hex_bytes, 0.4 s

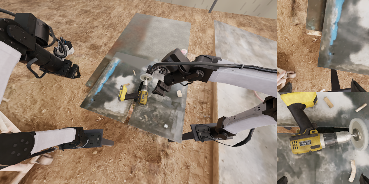R 109 454 300, -45 85 27, 35 -11 93, 92. L -313 367 299, -2 95 33, 98 8 -18, 77. Camera 648, 2 87 49, 100 -2 0

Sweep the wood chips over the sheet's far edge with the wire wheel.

8F572597A8A082E6D30008056ED79881484A69F1A3
